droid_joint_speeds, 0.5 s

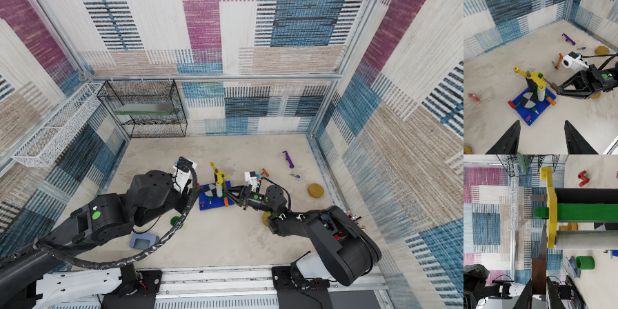R joints 26 87 20 67 -42 90, 270 -46 175, 37 93 -1, -1 -1 -100, 13. L joints -58 63 72 -44 -18 -13, 222 54 308, 66 -49 -57, -59 -81 1, 46. Camera -45 -60 794, 62 -1 -78, -3 -100 -1

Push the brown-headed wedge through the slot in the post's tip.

[0.00, 0.03, 0.04, 0.00, 0.00, 0.00, 1.00, 0.00, 0.00, 0.00, 0.00, 0.00, 0.00, 0.49]
